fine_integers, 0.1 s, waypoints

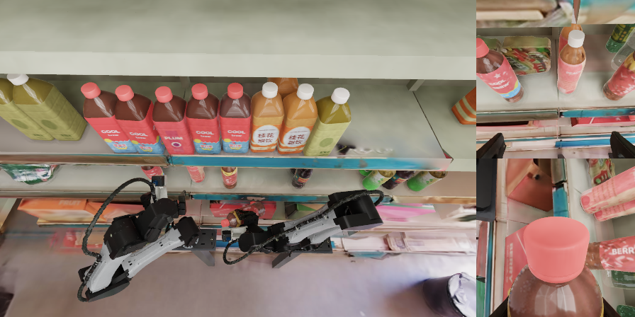R 70 41 394, 62 58 -53, 68 -6 73, 63. L 106 270 560, 84 -3 -54, -2 -100 2, 93. Camera -185 31 1297, 51 1 -86, 2 -100 0
7036,4084,39353,16413,20607,14504,6314,10605,27006,55970,27358,-206,14882,9320

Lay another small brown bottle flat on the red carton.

4559,6665,37091,12616,23665,13474,2297,10604,27018,55974,27360,-201,14887,9320
